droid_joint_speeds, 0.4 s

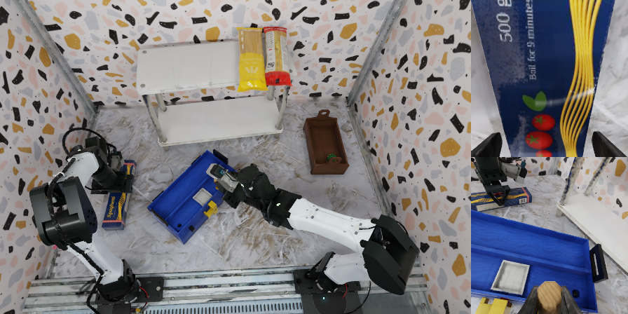R joints 50 78 47 3 1 -13, 272 17 187, 59 66 -46, 80 -56 21, 21. L joints 14 106 71 -52 0 15, 330 385 34, 5 0 -100, -2 -100 0, 85. Camera -121 -12 949, 53 -3 -85, -5 -100 0

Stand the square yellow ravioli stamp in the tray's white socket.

[0.32, 0.31, -0.10, 0.65, 0.39, 0.27, 1.00, 0.00, 0.00, 0.00, 0.00, 0.00, 0.00, 0.10]
